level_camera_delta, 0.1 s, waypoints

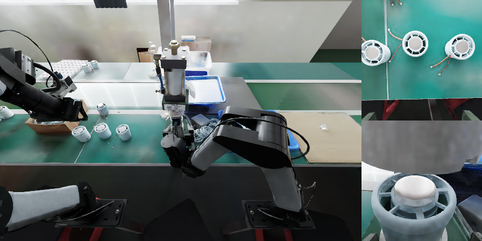R -9 487 401, 1 15 99, 100 -9 1, 82. L -372 345 327, 2 92 40, 100 -1 -1, 76. Camera 565, 0 74 67, 100 0 0

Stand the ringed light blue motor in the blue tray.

R490482511504500506499 L500500501500499501500
